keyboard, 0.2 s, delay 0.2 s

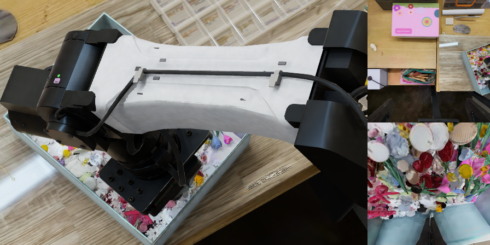R -5 803 200, 31 95 -8, 65 -15 75, 3. L -284 531 85, -24 89 39, 86 1 51, 95. Camera 844, 0 95 31, 100 0 0

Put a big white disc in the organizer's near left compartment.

R> d32 r14 w13 k1 e2 j1 x2
